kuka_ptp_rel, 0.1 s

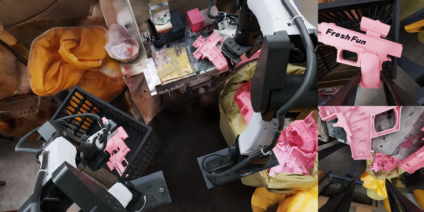R joints -19 103 84 -80 2 -37, 272 -266 63, -16 3 -99, 30 -95 -8, 62. L joints 30 80 32 -42 10 87, 172 236 -54, 8 -14 -99, -84 -55 1, 47. Camera -10 0 694, 34 1 -94, -30 -94 -12

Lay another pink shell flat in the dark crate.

L: PTP_REL {A1 0.67, A2 0.46, A3 -0.22, A4 0.56, A5 0.05, A6 0.59}
L: GRIP(31.9)
